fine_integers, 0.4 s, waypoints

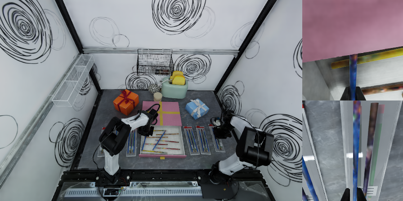R 242 -396 48, -2 0 -100, -7 -100 0, 11. L 268 113 31, 0 0 -100, -22 -98 0, 6. Camera -117 97 884, 64 -2 -77, -1 -100 2
24216,-39598,4755,-31364,1073,271,1142,26770,11321,3064,-31195,3480,-1,640

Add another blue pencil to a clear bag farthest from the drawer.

24586,-29249,11865,-31393,840,118,1082,26708,11304,7385,-31213,3421,2,0
